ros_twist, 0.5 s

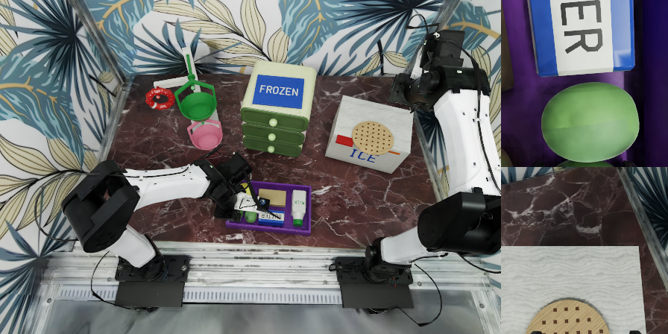R 388 -369 287, 61 -19 -77, -30 -95 -1, 50. L 164 71 27, -3 -25 -97, -98 17 -1, 44. Camera -127 11 844, 48 3 -88, 1 -100 -2

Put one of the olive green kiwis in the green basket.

right_twist: {linear: {x: 0.000, y: 0.000, z: 0.000}, angular: {x: 0.00, y: 0.00, z: 0.00}}
right_gripper: {position: 0.050}
left_twist: {linear: {x: -0.005, y: 0.006, z: 0.027}, angular: {x: 0.03, y: 0.03, z: 0.01}}
left_gripper: {position: 0.040}
